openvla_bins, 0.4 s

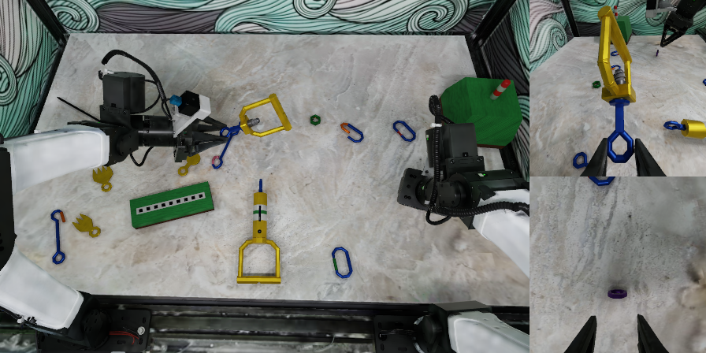R 305 32 680, 12 5 99, 96 26 -13, 36. L -88 -87 672, 93 -2 36, 15 93 -35, 25. Camera 698, -2 -42 -91

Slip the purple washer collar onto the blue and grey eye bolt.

130 132 142 128 130 130 100 128 128 128 128 128 128 0
